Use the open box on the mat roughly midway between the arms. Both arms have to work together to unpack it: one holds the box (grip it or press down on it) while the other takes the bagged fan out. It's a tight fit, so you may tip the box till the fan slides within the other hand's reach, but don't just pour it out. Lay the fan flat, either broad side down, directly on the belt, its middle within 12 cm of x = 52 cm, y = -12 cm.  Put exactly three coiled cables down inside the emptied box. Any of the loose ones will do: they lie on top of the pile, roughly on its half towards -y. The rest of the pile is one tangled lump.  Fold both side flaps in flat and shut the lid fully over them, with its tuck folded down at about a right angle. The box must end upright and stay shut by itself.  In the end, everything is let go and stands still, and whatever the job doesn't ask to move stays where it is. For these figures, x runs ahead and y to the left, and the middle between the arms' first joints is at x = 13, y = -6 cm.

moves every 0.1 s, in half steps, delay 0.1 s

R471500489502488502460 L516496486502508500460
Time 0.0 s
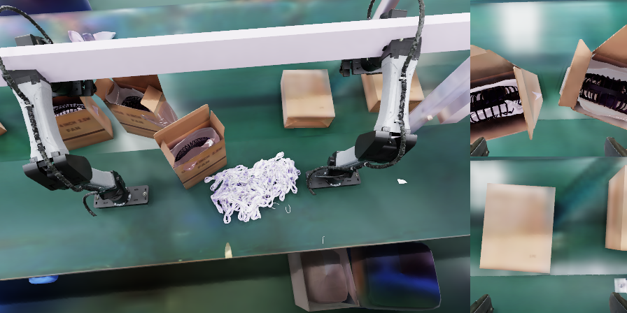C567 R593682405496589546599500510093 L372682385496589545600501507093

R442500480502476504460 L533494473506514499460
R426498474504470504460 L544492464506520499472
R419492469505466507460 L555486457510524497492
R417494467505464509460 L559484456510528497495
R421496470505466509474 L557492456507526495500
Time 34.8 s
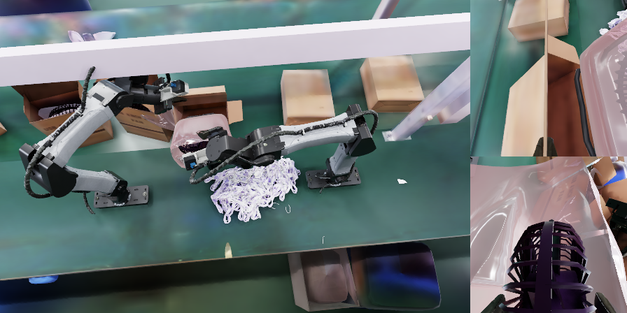C567 R469689340431556546485427567070 L456690381573562530511532406002

R500454500499504514490 L504508484494504499498
R500452502498504516490 L504508484494504499498
R500452502498504516490 L504508484494504499498
R500450502498504516490 L503506486496504500498
R500452502498504516490 L501506490
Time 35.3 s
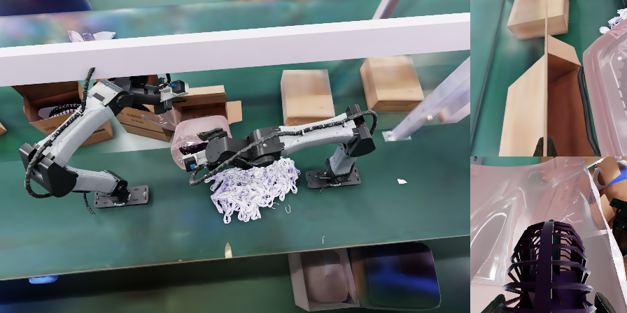C567 R469688340431556546485428567070 L456691381573562528510531405002

R500456502501504514490 L501502494
R504468502501504510490 L500498496
R504474502501504508490 L502494498
R504478504501502506490 L502494498
R502484504 L502494500
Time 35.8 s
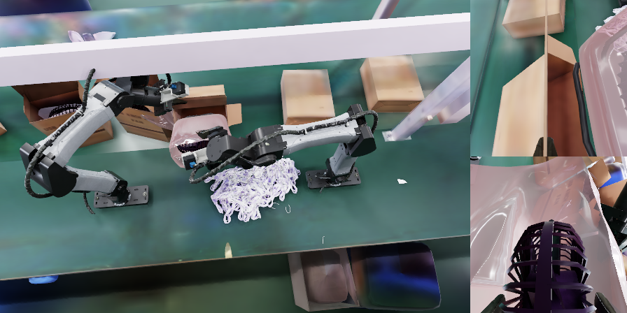C567 R469684340429553546490427568070 L456692380573563527510529405002

R500492502 L500494500
L500494500
L500494500
R498504500 L502494502
R498504500 L502494502
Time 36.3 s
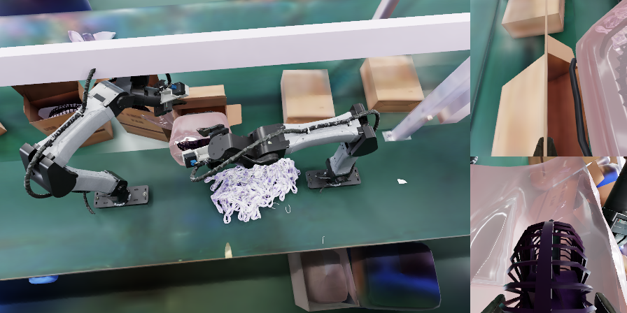C567 R469682340429552547491427568070 L455692379573563527510529405002

R498504500 L502494502
R498504500 L502494502
R498504500 L502494502
R498504500 L502494502
R498504500 L502494502
R498504500 L502494502
R528498497 L502490502
R557492496502500500490 L502486502
R587488495 L502482502
R575492498 L502480502
R576496500 L502482500
R580510502503506492490 L502488500
R597522500505506488490 L502492498
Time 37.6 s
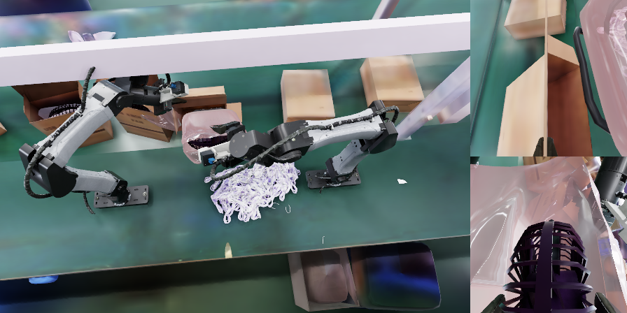C567 R482676339425548546494426567070 L456690380573562527510530405002

R578522500503506488490 L502492498
R581520512505506490490 L502492498
R584526521507506491490 L502492500
R598534524509506487490 L500494500
R577530518507506487490
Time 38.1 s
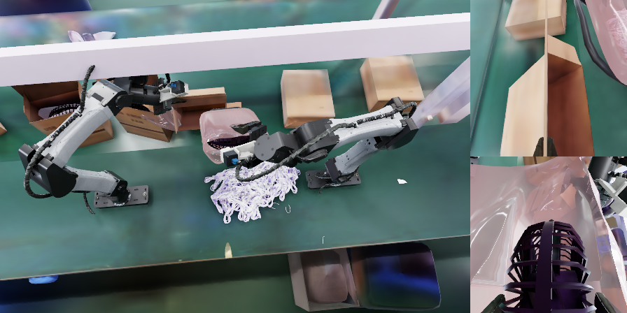C567 R497675339425547547494425566070 L456689380573562528510531405002

R570532527507506489490
R570544538509506489490
R584554547511504487490
R565540537511502489490
R560536542511502489490
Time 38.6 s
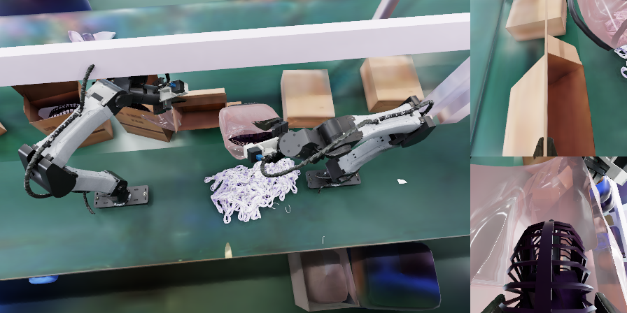C567 R511676345425545549496423564070 L456689380573562528510531405002

R558544546513502487490
R567558553514502485490
R549546535509498487490
R541542532509494491490
R537552534509492489490
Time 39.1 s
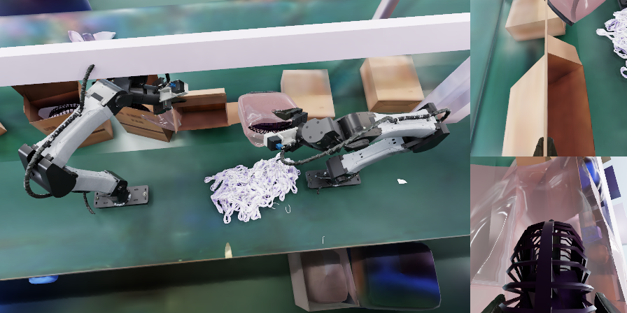C567 R524678355427541555499419559070 L456689380573562527510530405002

R546566545509494487490
R529552527507492489490
R509552527507488491490
R494560534509486493490
R493580548509486491490
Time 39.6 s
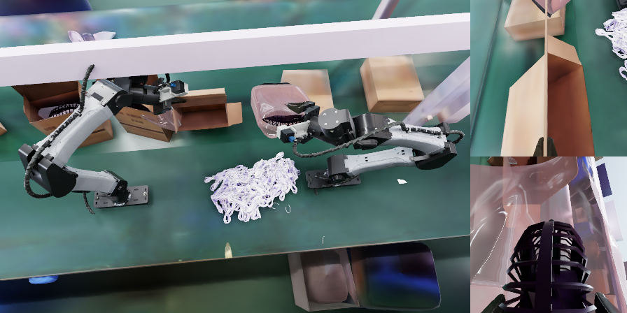C567 R533685366430539560500416554070 L456689379574562527510530405002

R489558527507482493490
R468548519506478499490
R452546519508476503490
R448564535510480503490
R459552526506484501490
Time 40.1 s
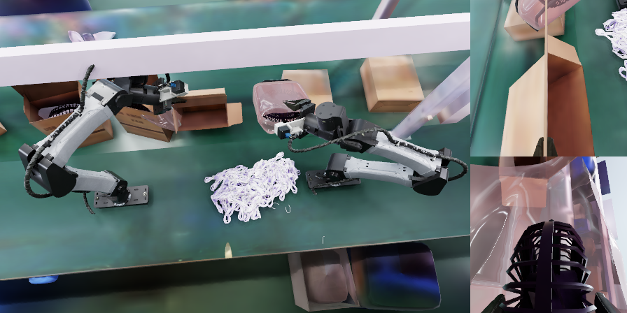C567 R533698376433540562495413550070 L456689379574562527509530405002

R455544525508482503490
R451538531511482507490
R449550541513484509490
R459544530509486507490
R459538528511486507490
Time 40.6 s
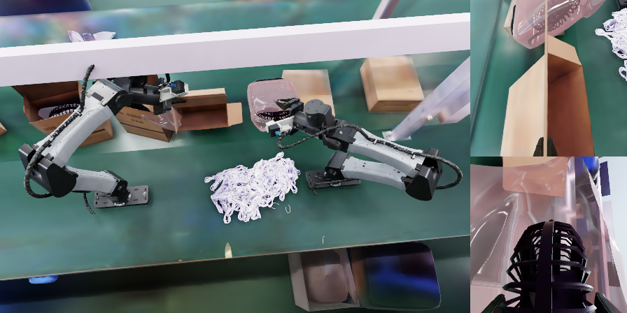C567 R528711385434542563490412547070 L456689379574562527509530405002

R456530534513486511490
R453536545517488512490
R463528530513488509490
R465530530513488509490
R464520536519488514490
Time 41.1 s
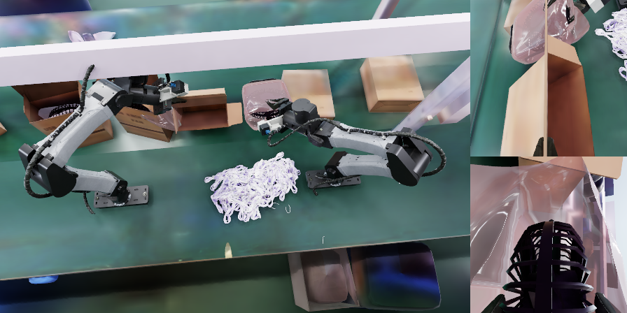C567 R523721393433540563487411544070 L456689379574562527509530405002

R461536550519490512490
R473530529515490510490
R479518532519492510490
R480506540525492513490
R483516550525494509490
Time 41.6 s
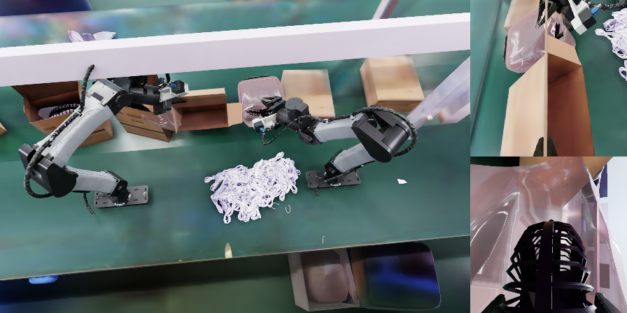C567 R520730403434535566488408537070 L456689379574562527509530405002

R486512535519494506490
R476496522519492510490
R468488517519490512490
R468500515515492510490
R475506507511492507490
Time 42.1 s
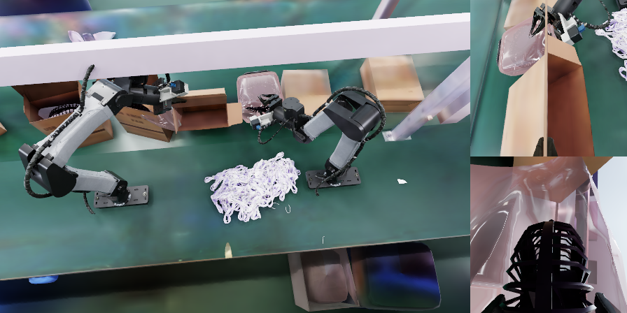C567 R518737410435532569487406531070 L456689379574562527509530405002

R476502501509492507490
R478498498507492509490
R478498498505494509490
R479504494503494506490
R479508492504494504490
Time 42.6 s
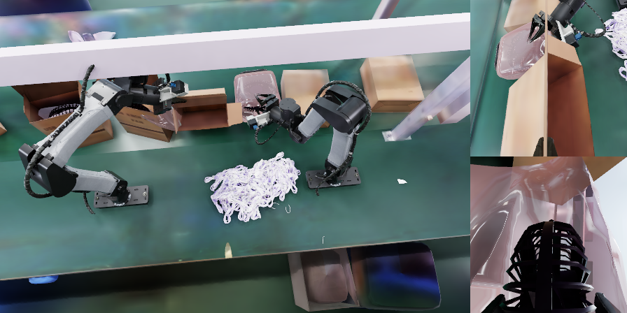C567 R515739412434529570488405528070 L456689379574562527509530405002

R483508492502494504490
R487504491502494504490
R491500491502494504490
R493500491502494504490
R493502489502494504490
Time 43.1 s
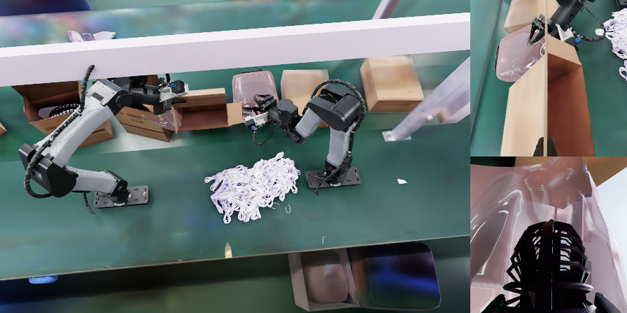C567 R514740412434528570488404527070 L456689379574562527509530405002

R493502489500494504490
R493502489500494504490
R495500489500494502490
R497504492
R499506492
